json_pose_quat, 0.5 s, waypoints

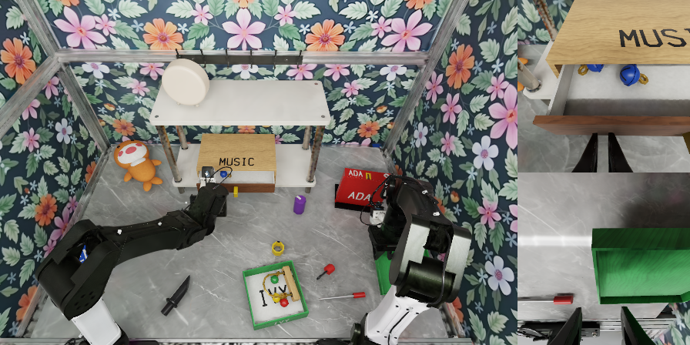R 239 -406 81, -23 -1 -97, 1 -100 0, 37. L 416 93 134, 87 2 -49, 0 -100 -3, 12. Camera -130 -44 883, 64 -1 -76, 0 -100 1
{"right": {"position": [0.239, -0.406, 0.081], "rotation": [0.002, 0.993, 0.007, -0.118], "gripper": 0.037}, "left": {"position": [0.416, 0.093, 0.134], "rotation": [0.013, -0.864, 0.005, -0.503], "gripper": 0.012}}

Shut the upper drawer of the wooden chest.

{"right": {"position": [0.238, -0.406, 0.080], "gripper": 0.038}, "left": {"position": [0.473, 0.088, 0.146], "rotation": [-0.002, -0.858, 0.002, -0.514], "gripper": 0.000}}
